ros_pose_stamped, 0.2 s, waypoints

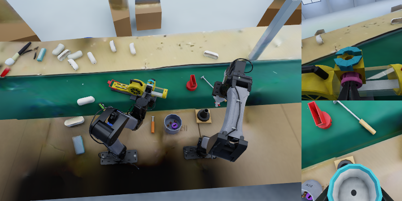R 236 -321 233, 35 -14 -93, -35 -94 1, 56. L 349 44 118, 93 -30 -20, -33 -93 -17, 3. Camera -193 49 982, 48 -1 -88, -6 -100 -2
right_pose: {position: {x: 0.2357, y: -0.3210, z: 0.2327}, orientation: {x: 0.966, y: -0.173, z: 0.186, w: 0.039}}
right_gripper: {position: 0.0560}
left_pose: {position: {x: 0.3492, y: 0.0441, z: 0.1182}, orientation: {x: 0.752, y: -0.185, z: 0.631, w: 0.043}}
left_gripper: {position: 0.0028}

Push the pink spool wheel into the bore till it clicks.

right_pose: {position: {x: 0.2359, y: -0.3211, z: 0.2328}, orientation: {x: 0.966, y: -0.173, z: 0.186, w: 0.039}}
right_gripper: {position: 0.0145}
left_pose: {position: {x: 0.3623, y: 0.0388, z: 0.1087}, orientation: {x: 0.762, y: -0.192, z: 0.618, w: 0.038}}
left_gripper: {position: 0.0018}
